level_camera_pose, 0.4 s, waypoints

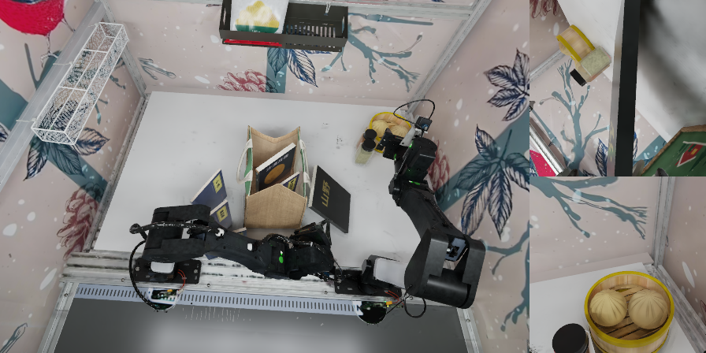R 446 673 531, 28 25 93, 95 4 -30, 93. L 182 766 272, 52 39 76, -66 75 7, 42. Camera 889, 2 87 49, 100 -3 0
R612668383528525593595504470093 L546692318552539576434575507042

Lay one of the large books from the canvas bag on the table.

L545694318550539578430570510043
